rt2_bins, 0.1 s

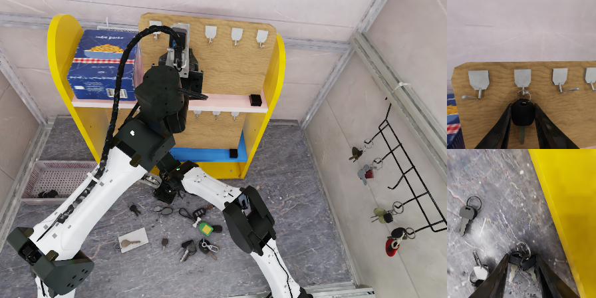R 393 83 14, 15 39 -91, 93 -36 0, 42. L 489 5 535, 98 -11 14, -11 -99 -2, 33. Camera 1 2 861, 57 -16 -81, -9 -99 14

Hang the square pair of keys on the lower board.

0 128 128 128 128 128 128 154 128 128 128 128 128 128 180
